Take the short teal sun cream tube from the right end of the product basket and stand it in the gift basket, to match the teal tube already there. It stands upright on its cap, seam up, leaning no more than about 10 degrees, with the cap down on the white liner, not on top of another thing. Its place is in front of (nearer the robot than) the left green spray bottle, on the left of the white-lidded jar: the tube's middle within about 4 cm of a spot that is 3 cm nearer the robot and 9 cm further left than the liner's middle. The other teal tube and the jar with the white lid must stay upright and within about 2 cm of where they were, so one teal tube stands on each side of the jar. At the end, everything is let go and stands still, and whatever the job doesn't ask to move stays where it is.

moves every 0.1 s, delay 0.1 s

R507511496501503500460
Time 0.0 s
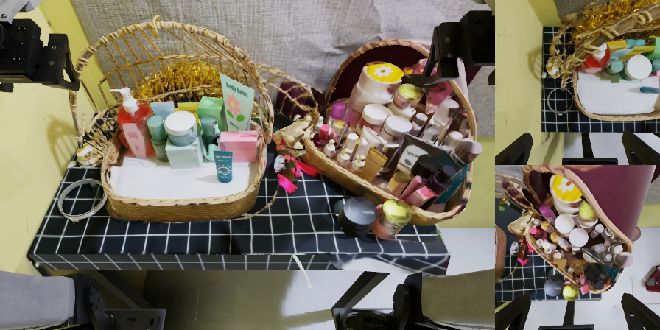C552 R575561335501588547600500497092 L425563335501588547600499500092

R514522493502505500460
R525539487505510499460
R533542485510512498461
R537545486514513497469
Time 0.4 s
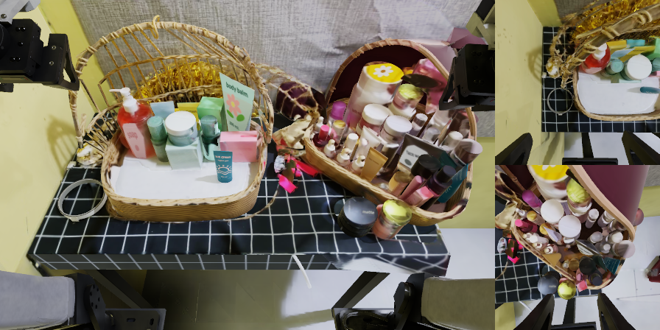C552 R580574330504590543599501488035 L425563335501588547600499500092

R539543492516512495488
R537539497516510495500
R535534501515508494500
R531525504515506494500
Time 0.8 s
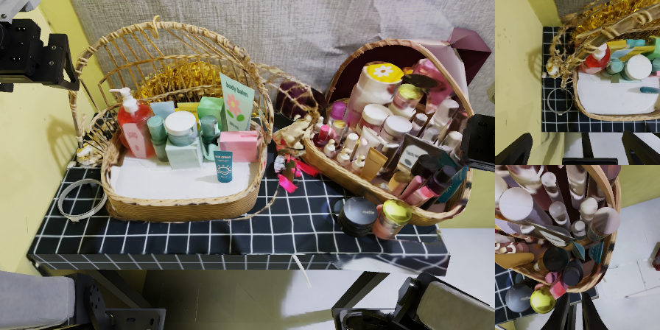C552 R592595321514587547595502468014 L425563335501588547600499500092

R527519505514505494500
R520509507512502494500
R515502508511501494500
R510495509509499495500
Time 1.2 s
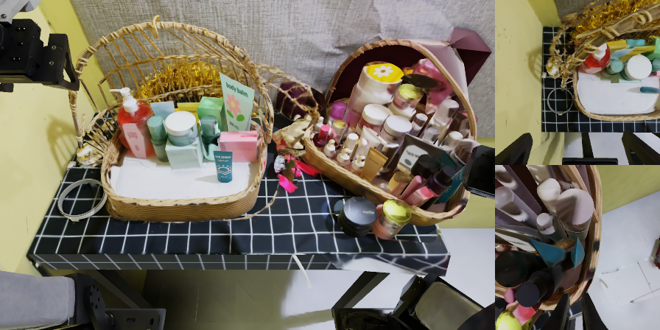C552 R598604319519584551592502462014 L425563335501588547600499500092

R506492507507498495500
R504491507506498496500
R502493505505498497500
R501494504504498498500
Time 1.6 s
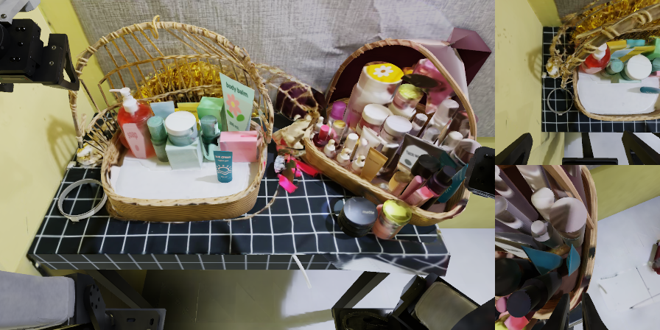C552 R600604320521582553592501462014 L425563335501588547600499500092

R500494504504498498500
R500495503503498498500
R500496502
hold
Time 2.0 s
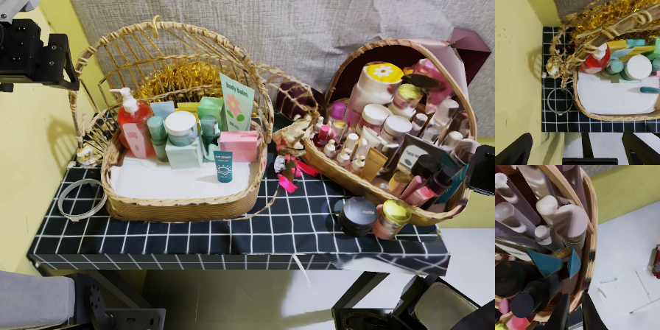C552 R600602321522580556593501463014 L425563335501588547600499500092

hold
hold
hold
R502509507
R502515513
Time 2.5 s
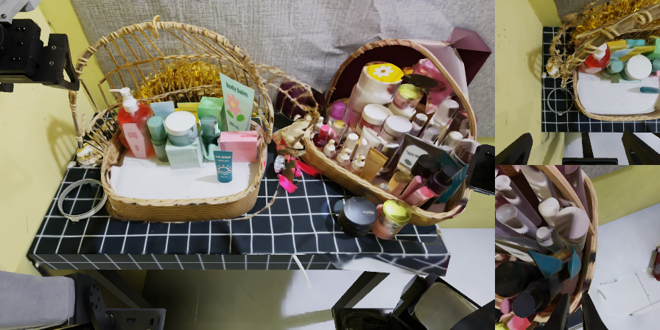C552 R600602321522579557593501464014 L425563335501588547600499500092

R503520516
R503516513
R506512511
R507510510
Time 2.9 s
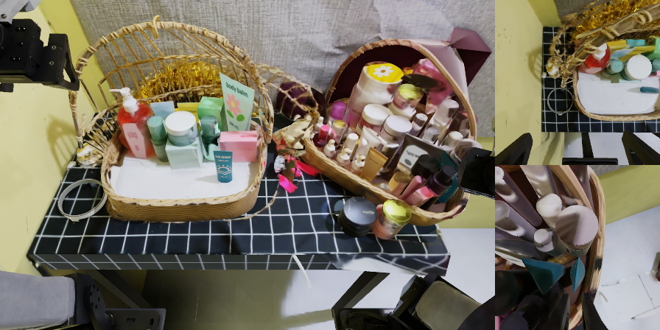C552 R600607324519580557594502466014 L425563335501588547600499500092

R506511509
R505512507
R506511506
R506511506
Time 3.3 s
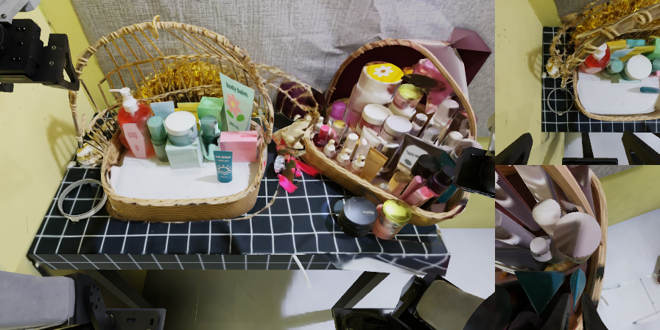C552 R601610327520579558594502466014 L425563335501588547600499500092

R505511506498502500500
R505510505
R504508503498502500500
R502506501498503500500
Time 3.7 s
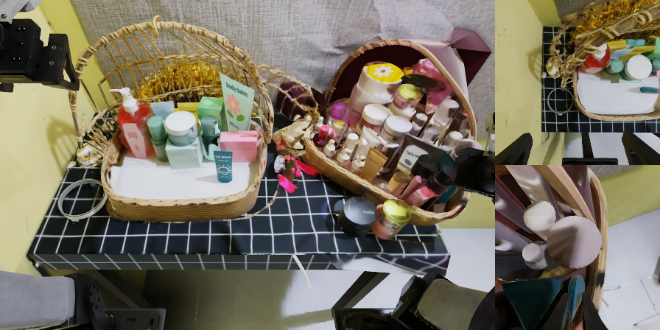C552 R602612329520579558594502466014 L425563335501588547600499500092

R502505500498503500500
R501506500498503500500
R501505499498502500500
R501504499
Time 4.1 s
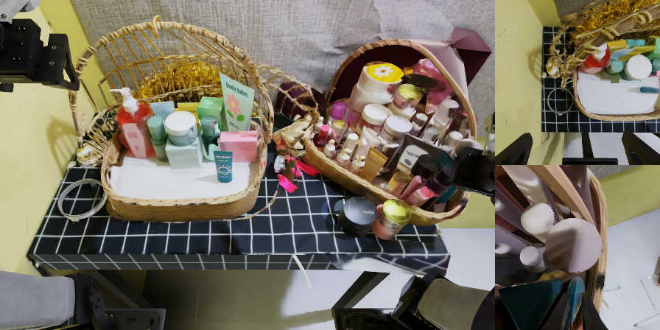C552 R602613329520579558594502465014 L425563335501588547600499500092

R501502499
hold
hold
hold
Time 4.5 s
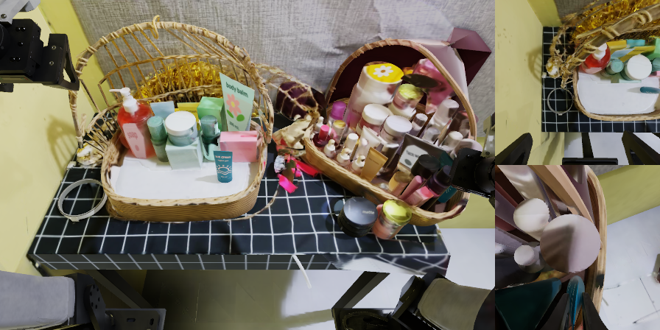C552 R602613329521580557593501464014 L425563335501588547600499500092

R500500500500500500486
R500500500500500500486
R500500500500500500489
R500500500500500500490
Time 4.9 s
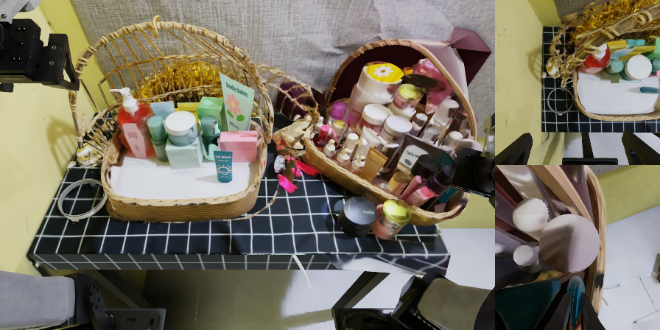C552 R602613329521580557593501464011 L425563335501588547600499500092

R500500500500500500490
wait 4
R500489500
R500478500
R500457499
R500437499
R499426497
R495427492
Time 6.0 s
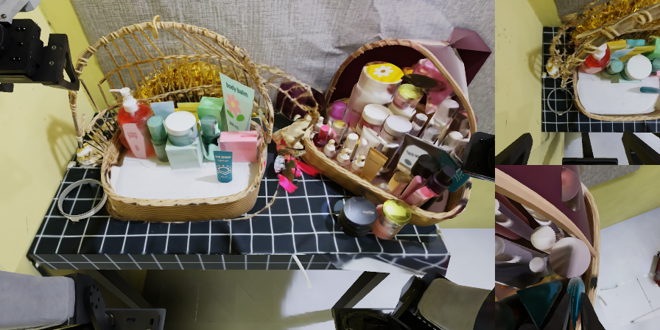C552 R604602331522579558593500464011 L425563335501588547600499500092

R491440486498500502490
R488450484497500503490
R480466481496497504490
R474474480496495504490
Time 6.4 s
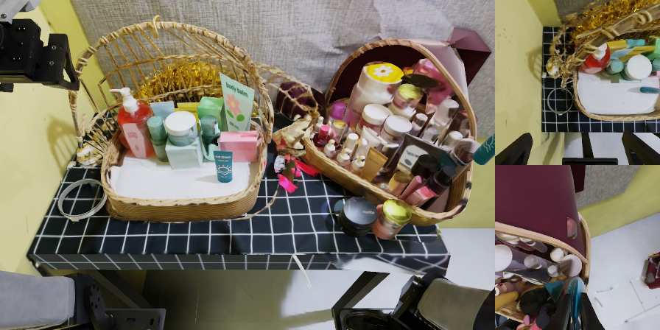C552 R604581330524577559593499463010 L425563335501588547600499500092

R464482480497490503490
R456482482498486502490
R443485485500481501490
R434488488501477501490
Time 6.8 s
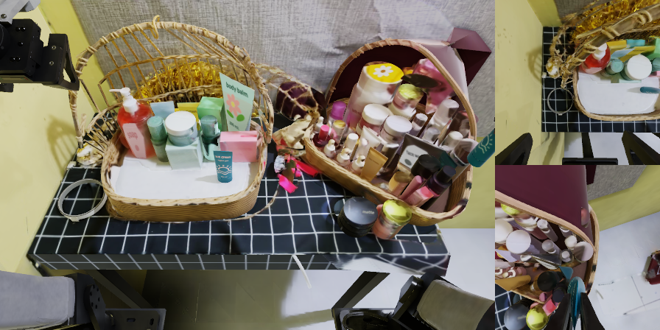C552 R596579326518580557595500470010 L425563335501588547600499500092

R423493489501473501490
R418500489499471502490
R414508489497471503490
R416511491496473502490
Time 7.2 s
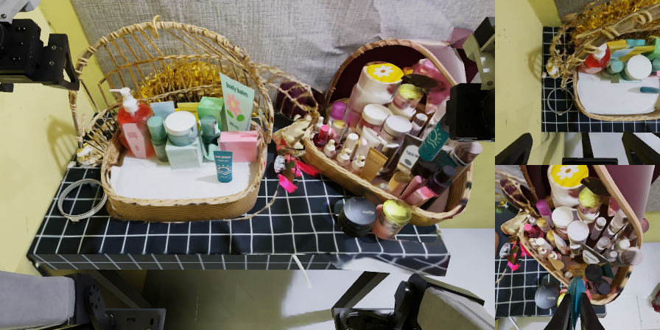C552 R567576327495578563600500508010 L425563335501588547600499500092

R419513494496475501490
R423512499498477500490
R426511507500479500490
R426510513502479501490
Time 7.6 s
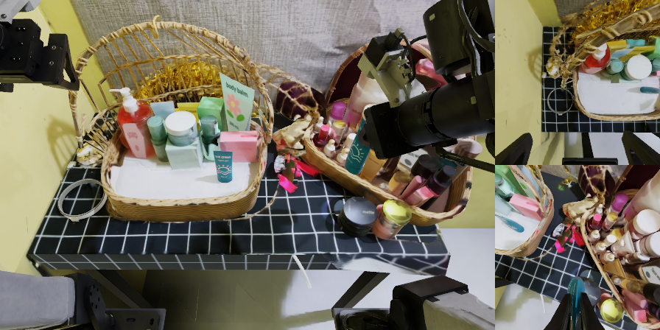C552 R538581324474581552590501543010 L425563335501588547600499500092

R424509516504478501490
R421510516504476502490
R419509514505474503490
R417509514506473504490
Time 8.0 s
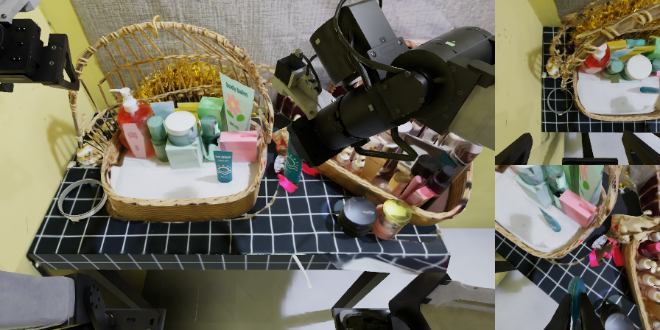C552 R516589326464584542577501563010 L425563335501588547600499500092

R413506514506470506490
R409502514507468508490
R405498515506466509490
R404498514506465509490
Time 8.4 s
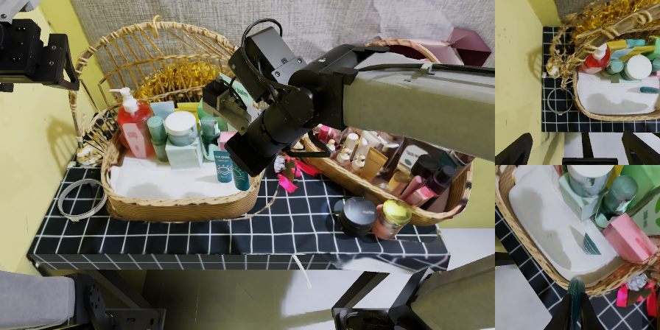C552 R492599330456585529557501582010 L425563335501588547600499500092

R408497515505465509490
R414497514504466508490
R425497512503468508490
R433498509502470506490
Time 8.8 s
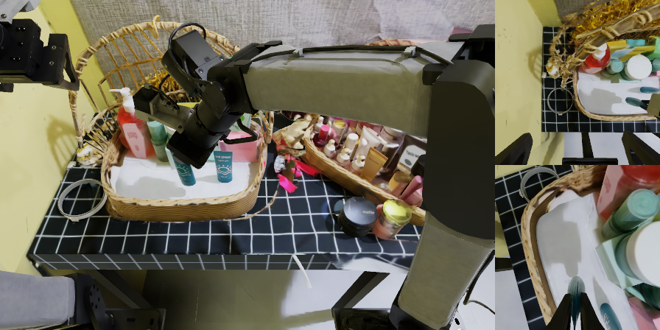C552 R461604337445582515527501596010 L425563335501588547600499500092

R448502503500477504490
R458507500499484502490
R471511495497489501490
R478513494497492500490
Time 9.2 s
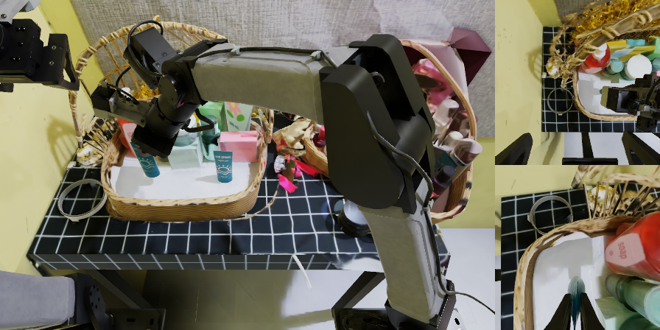C552 R447607341440580509513499599010 L425563335501588547600499500092

R486512494497494500490
R490510494497495501490
R493506495498495502490
R493504496499496502490
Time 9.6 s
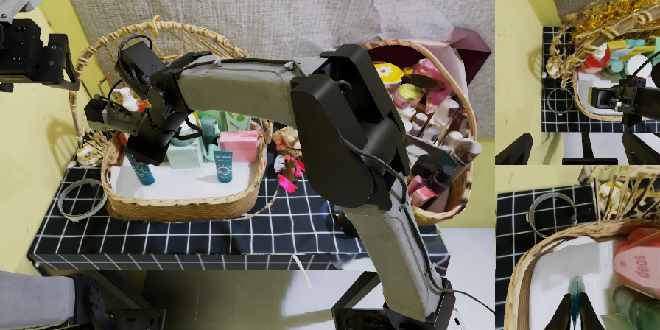C552 R443612341442581506510500599010 L425563335501588547600499500092

R493504496499496502490
R494506496498496502490
R495506496498496502490
R496505496498496502490
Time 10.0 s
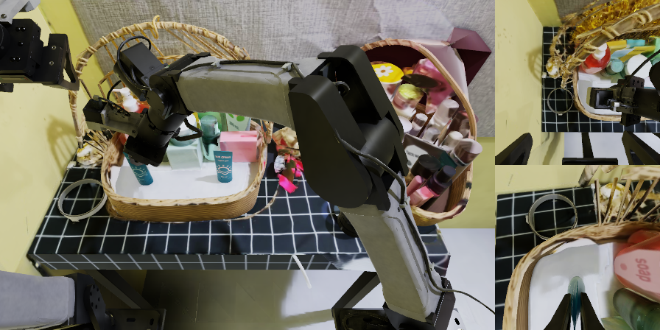C552 R442613341441580506510500599010 L425563335501588547600499500092

R497505496498496501490
R497504495498496501490
R497504495498496501490
R497503496498496501490
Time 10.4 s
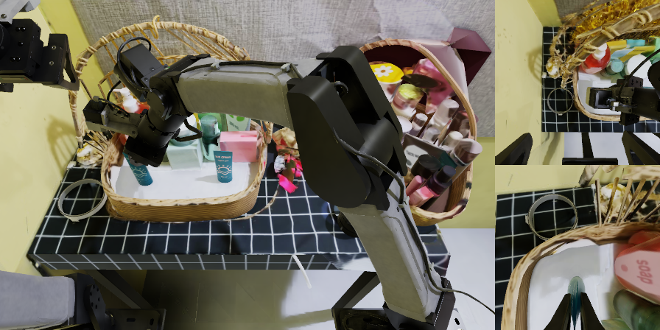C552 R442613341440580506509500600010 L425563335501588547600499500092

R498503497498497501490
R499503498
R501503499
R501503500
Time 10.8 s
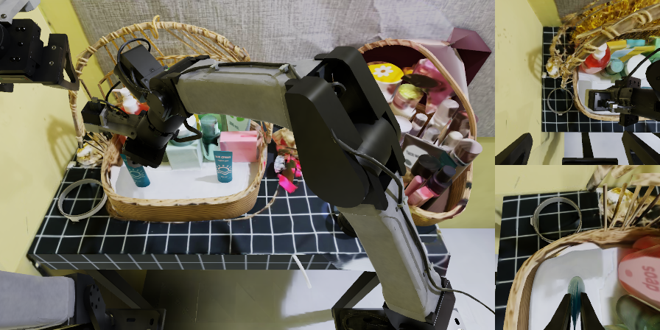C552 R441613340439579503506501600010 L425563335501588547600499500092

R502503500
R502503500
R502503500
R502503500
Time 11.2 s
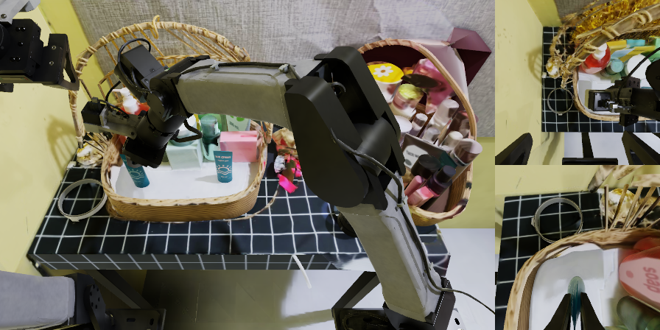C552 R441613340438579502506501600010 L425563335501588547600499500092

R502502500
R502502500
R502503500
R502502499
R502502499
R502502499
R503502500
R502502500
R502502499
R502502499
R502502500
R502502500500501499526
R502502500500501499526
R501501500500501499521
R499494503
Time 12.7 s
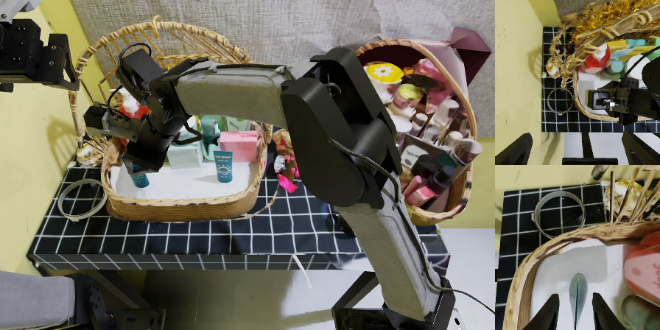C552 R442616339441581500506504600035 L425563335501588547600499500092

R498490504503501503500
R497490504503501503500
R511478503503501503500
R524465502503500503500
R529460498503500503500
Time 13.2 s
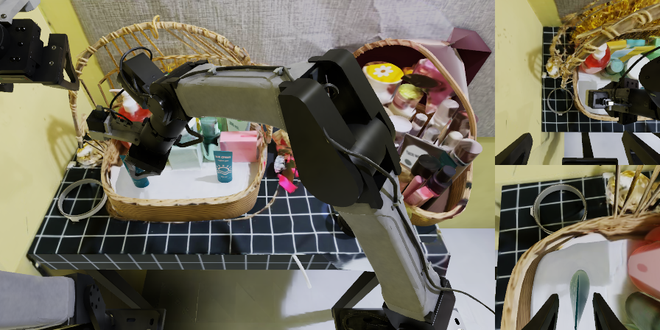C552 R444617338443582500506505600035 L425563335501588547600499500092

R526455498504499505500
R522462495504498505500
R518474492502497503500
R515482492501497502500
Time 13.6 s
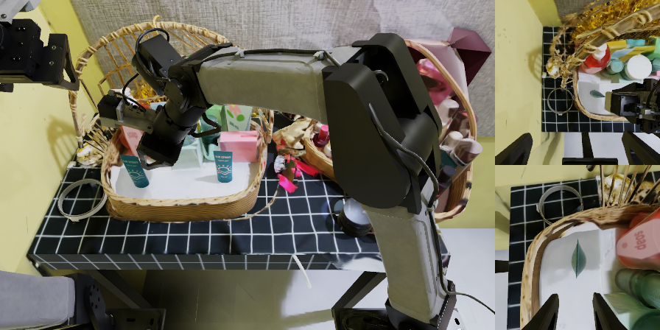C552 R451609338441581503509503600035 L425563335501588547600499500092

R512483493501497502500
R512481494502497503500
R511479494502497503500
R510477494502497504500
